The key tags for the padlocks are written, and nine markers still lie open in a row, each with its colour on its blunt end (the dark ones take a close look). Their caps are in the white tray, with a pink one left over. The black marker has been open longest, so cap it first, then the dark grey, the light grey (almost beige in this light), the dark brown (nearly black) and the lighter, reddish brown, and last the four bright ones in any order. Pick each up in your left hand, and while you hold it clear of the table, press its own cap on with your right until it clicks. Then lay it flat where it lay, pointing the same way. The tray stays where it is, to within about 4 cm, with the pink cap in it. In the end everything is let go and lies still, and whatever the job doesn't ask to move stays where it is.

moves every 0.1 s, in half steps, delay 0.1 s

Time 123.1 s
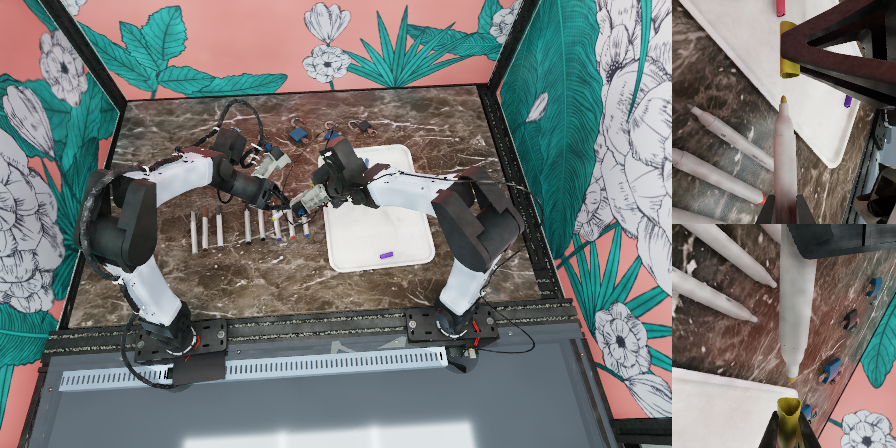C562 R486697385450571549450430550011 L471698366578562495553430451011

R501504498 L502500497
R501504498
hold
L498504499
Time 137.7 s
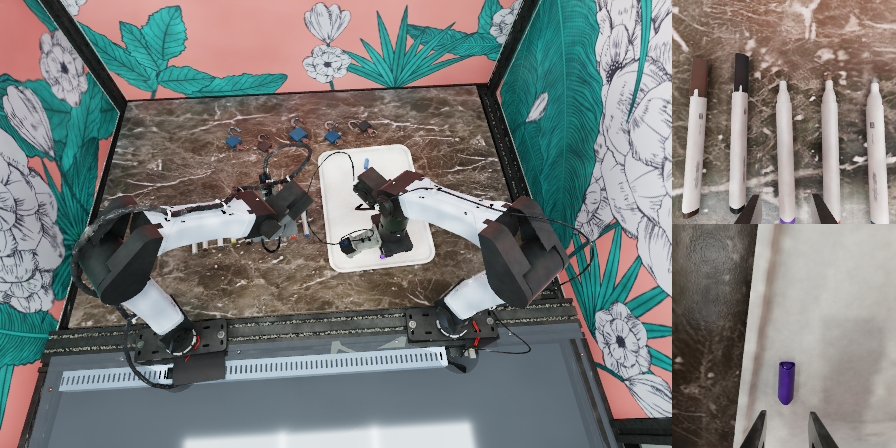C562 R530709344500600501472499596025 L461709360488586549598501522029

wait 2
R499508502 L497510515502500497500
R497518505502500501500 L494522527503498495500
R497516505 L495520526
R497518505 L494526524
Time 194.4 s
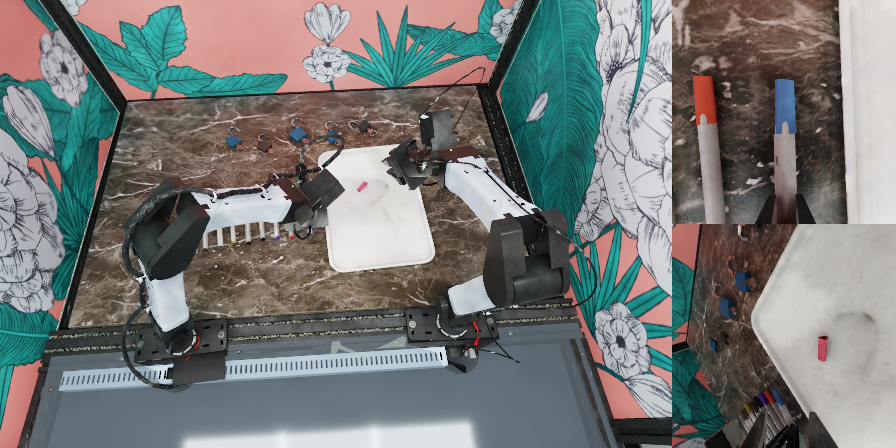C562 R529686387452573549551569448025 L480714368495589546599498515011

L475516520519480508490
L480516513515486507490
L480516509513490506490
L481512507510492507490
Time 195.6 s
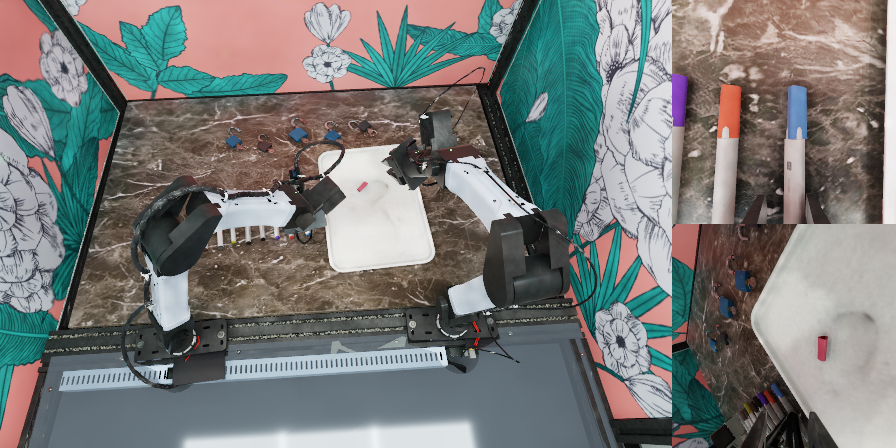C562 R529686387452573549551569448025 L476717370488585551597499524023

L500492500
L500478500
L501464498
L503448499
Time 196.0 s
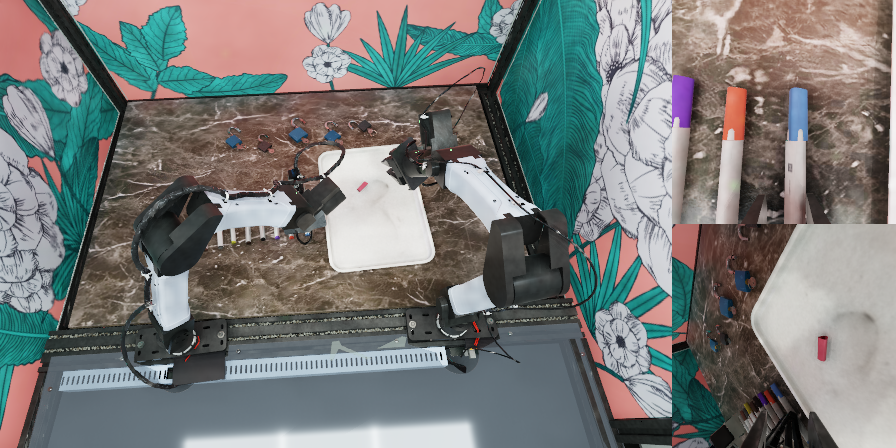C562 R529686387452573549551569448025 L476717370486585551597501525023

L506432502
L491412492502502497506
L475400479500504496506
L475418479
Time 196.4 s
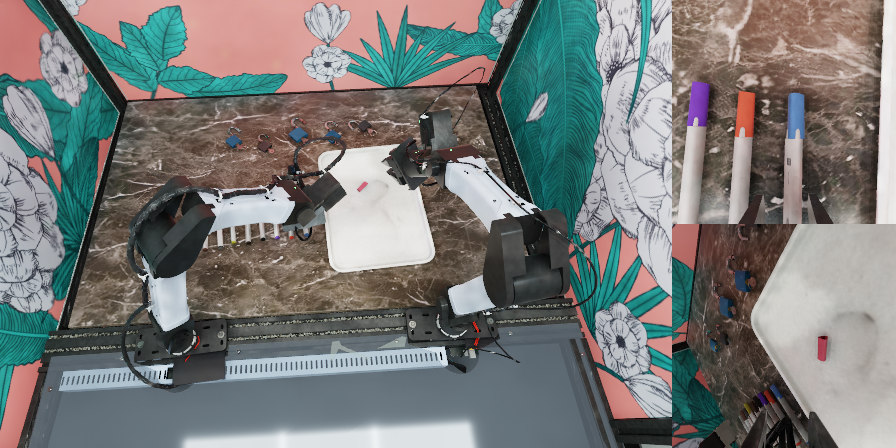C562 R529686387452573549551569448025 L475708370487585552597500525029

L461434468
L446452455493504503500
L438454448492504505500
L433450445493506503500
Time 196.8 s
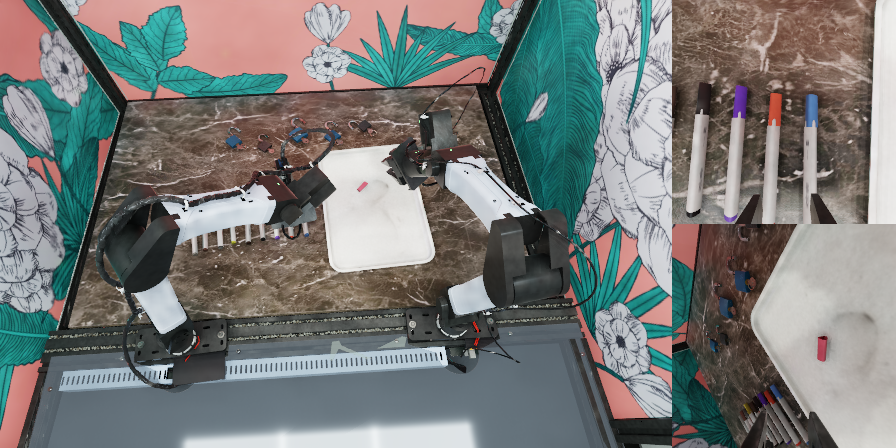C562 R529687387452573549551568448025 L469700365488584552597499525029

L432456444494506501500
L423466438492506502500
L423478438492506502500
L430486443492506502500
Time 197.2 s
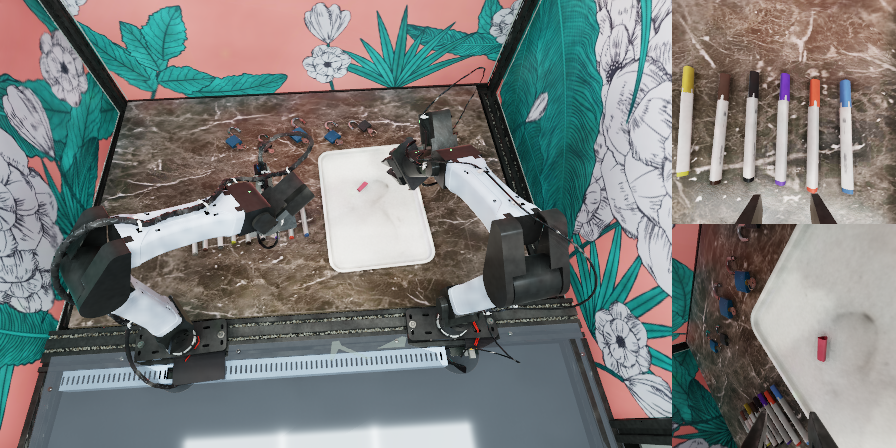C562 R529687387452573549551568448025 L459694357488584553597499523029

L438494448492506502500
L452496457490506501500
L462500463490506501500
L469502468491506499500
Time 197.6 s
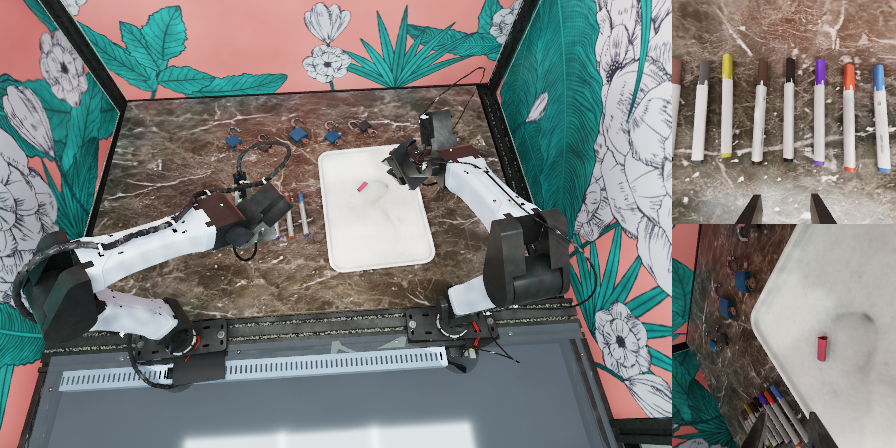C562 R529687387452573549551568448025 L450693351488584553597500523029

L473504468491506499500
L477504473491504499500
L482502476492504497500
L484504477492504497500
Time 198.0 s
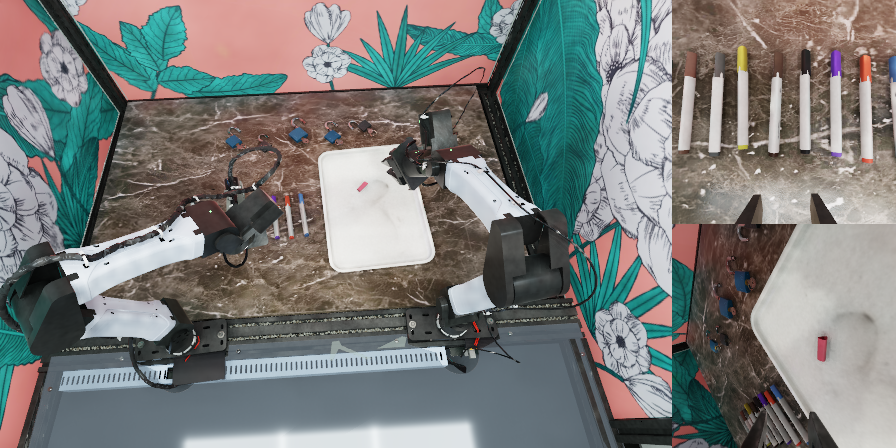C562 R529687387452573549551568448025 L447693348487584552597500523029

L482504476492506497500
L482504476491506499500
L487502480491504499500
L492502483491504499500
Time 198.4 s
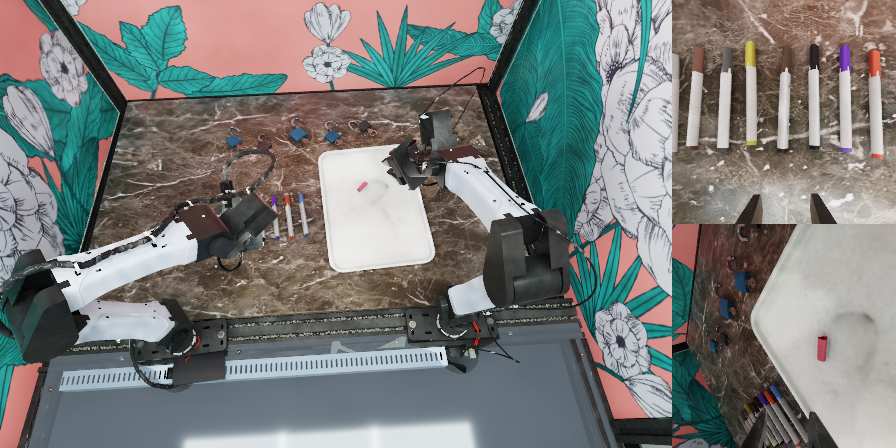C562 R529687387452573549551568448025 L445694346488584552597501522029

L494502487492504497500
L496502488492504497500
L496502488492504497500
L498500489492504497500
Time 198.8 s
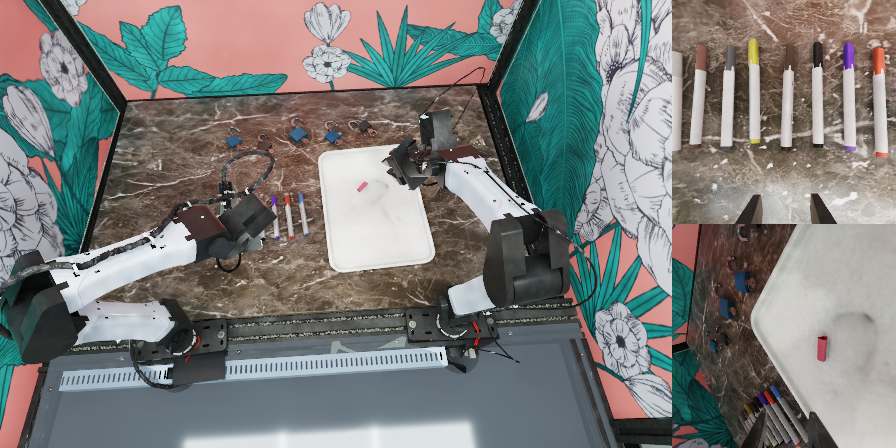C562 R529687387452573549551568448025 L444694346488585552598501522029

L499500490494504498500
L500500493496504500500
L500500496
hold
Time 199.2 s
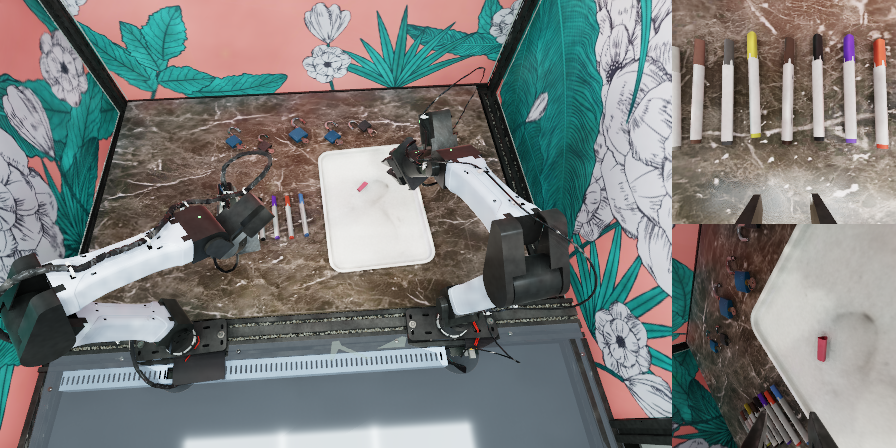C562 R529687387452573549551568448025 L444694344489586549598501520029

hold
hold
hold
hold
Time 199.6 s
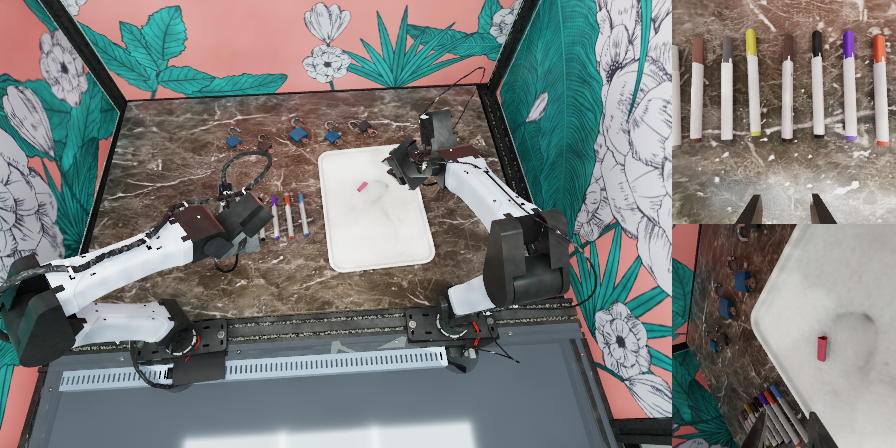C562 R529687387452573549551568448025 L444694344489586549598501520029

hold
hold
hold
hold
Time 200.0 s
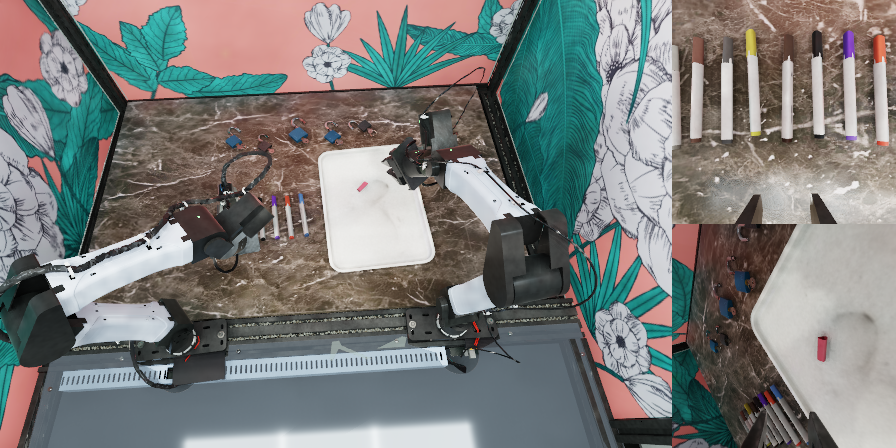C562 R529687387452573549551568448025 L444694344489586549598501520029

hold
hold
hold
hold
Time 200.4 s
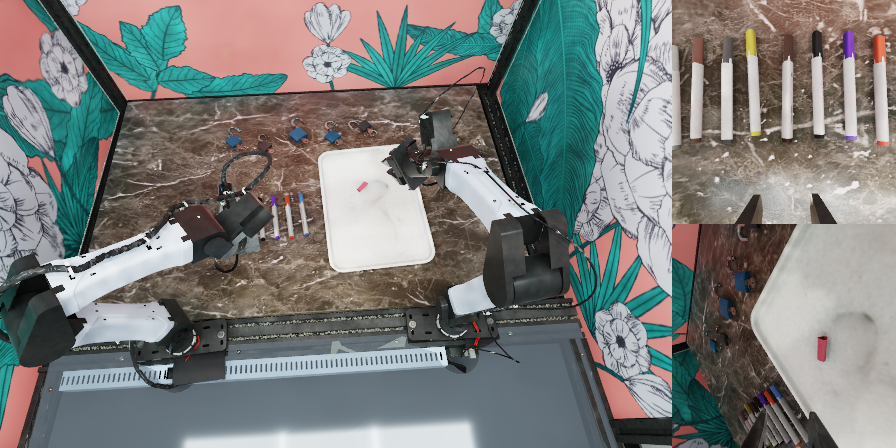C562 R529687387452573549551568448025 L444694344489586549598501520029

hold
hold
hold
hold
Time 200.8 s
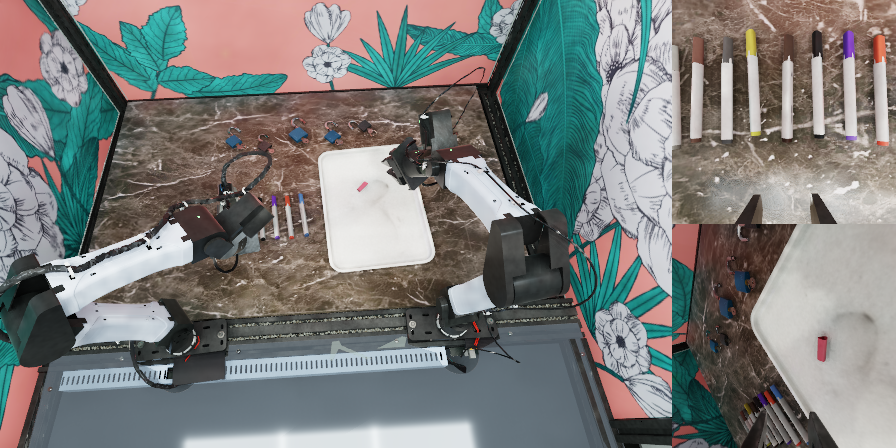C562 R529687387452573549551568448025 L444694344489586549598501520029

done
